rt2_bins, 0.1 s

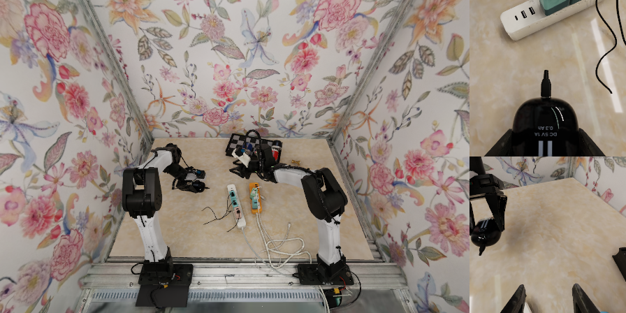R 433 47 135, 32 86 -40, 93 -36 -3, 45. L 359 223 81, -7 -55 -83, -98 19 -5, 57. Camera -137 34 890, 64 1 -77, 0 -100 -1

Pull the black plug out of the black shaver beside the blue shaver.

0 125 135 125 131 129 134 136 138 121 132 122 128 132 128
